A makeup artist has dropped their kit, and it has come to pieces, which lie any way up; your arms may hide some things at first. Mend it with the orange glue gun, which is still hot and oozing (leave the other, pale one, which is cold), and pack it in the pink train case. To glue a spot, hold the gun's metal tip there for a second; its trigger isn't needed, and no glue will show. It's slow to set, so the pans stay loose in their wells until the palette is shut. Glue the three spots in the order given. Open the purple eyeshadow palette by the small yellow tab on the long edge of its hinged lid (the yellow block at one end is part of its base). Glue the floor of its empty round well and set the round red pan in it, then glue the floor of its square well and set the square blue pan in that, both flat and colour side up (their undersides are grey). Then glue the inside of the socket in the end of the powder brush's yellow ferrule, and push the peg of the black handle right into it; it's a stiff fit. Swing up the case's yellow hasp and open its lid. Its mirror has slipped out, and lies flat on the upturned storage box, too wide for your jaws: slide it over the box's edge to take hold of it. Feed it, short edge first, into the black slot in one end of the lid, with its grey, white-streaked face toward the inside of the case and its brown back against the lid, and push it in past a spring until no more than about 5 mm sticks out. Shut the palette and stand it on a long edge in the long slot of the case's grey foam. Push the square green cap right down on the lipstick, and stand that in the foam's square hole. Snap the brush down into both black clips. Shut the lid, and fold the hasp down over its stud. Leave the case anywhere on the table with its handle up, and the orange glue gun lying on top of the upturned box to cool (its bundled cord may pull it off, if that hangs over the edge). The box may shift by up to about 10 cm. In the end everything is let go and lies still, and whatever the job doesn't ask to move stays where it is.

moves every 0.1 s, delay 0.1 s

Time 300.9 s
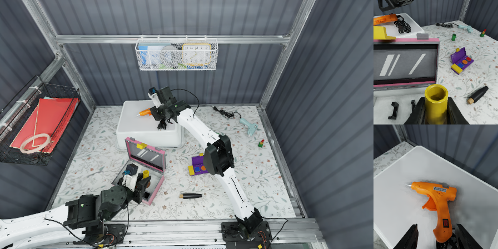C550 R461668415448562559576502565046 L461671326549539578586494449023

R506475501504500503500
R503482501504500502500
R500492500
R498502500
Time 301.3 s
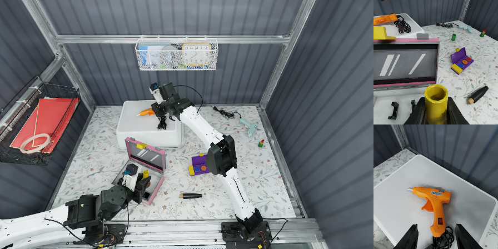C550 R463660415446558561576502565046 L461671326549539578586494449023

R497507501
R497505501
R497501501
R498502501
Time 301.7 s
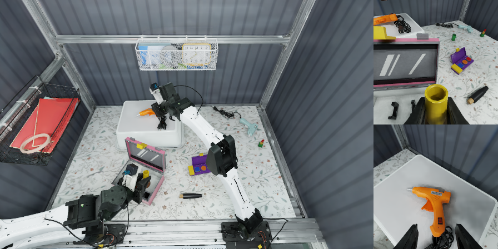C550 R463661415446558561576502565046 L461671326549539578586494449023

R499502501
R500503501
R500504501
R500504501
